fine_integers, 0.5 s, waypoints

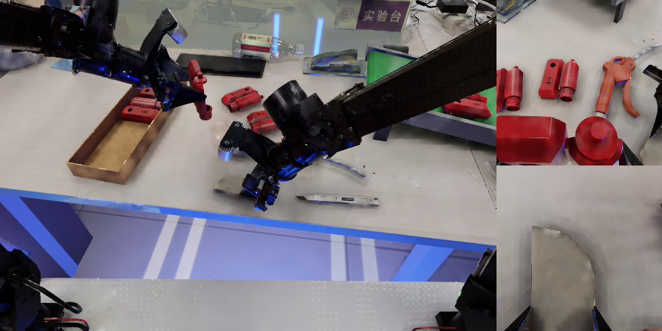R 247 1 21, 18 56 -81, 95 -30 0, 39. L 366 101 162, 33 -78 -53, -92 -39 0, 68. Camera -143 -15 491, 69 3 -73, 2 -100 -2
24745,90,2117,-21723,-15845,-6968,3867,36614,10065,16221,19625,-13057,10905,6808

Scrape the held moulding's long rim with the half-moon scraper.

24852,-26,1325,-21863,-15880,-6968,0,36593,10085,16166,19616,-13057,10827,2782
